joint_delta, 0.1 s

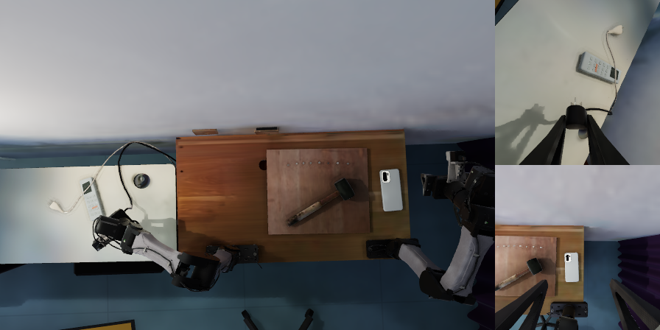R joints -13 76 99 -85 -4 -12, 272 -354 309, 45 -1 -89, 0 -100 2, 92. L joints 68 100 71 -30 -2 -59, 157 714 106, 16 48 -86, 76 49 42, 31. Camera 271 238 1450, 5 0 -100, -4 -100 0

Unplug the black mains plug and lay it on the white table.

L557626618435523417469
